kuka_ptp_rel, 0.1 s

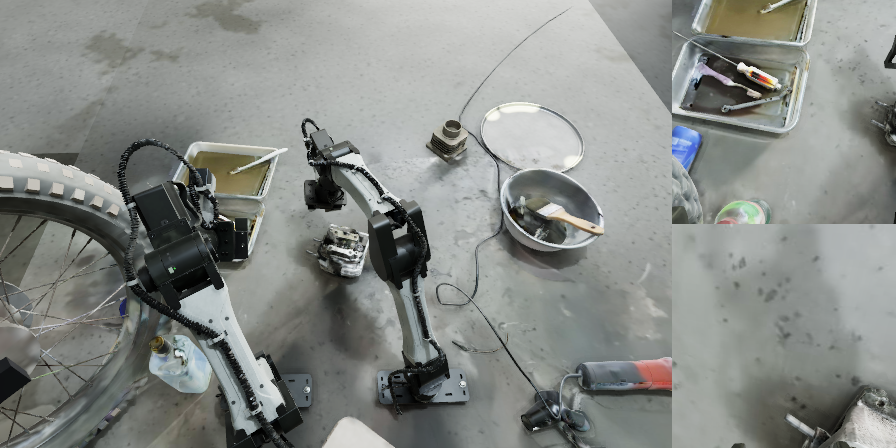R joints 25 126 115 -65 -9 20, 431 51 119, 16 24 -96, 11 -97 -23, 39. L joints 29 60 96 -84 16 23, 203 232 371, 70 5 -71, 1 -100 -7, 94. Camera -190 20 968, 56 -1 -83, -3 -100 -1

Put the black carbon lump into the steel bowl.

R: PTP_REL {A1 -1.48, A2 0.37, A3 0.81, A4 -2.26, A5 0.27, A6 2.13}
R: GRIP(39.1)
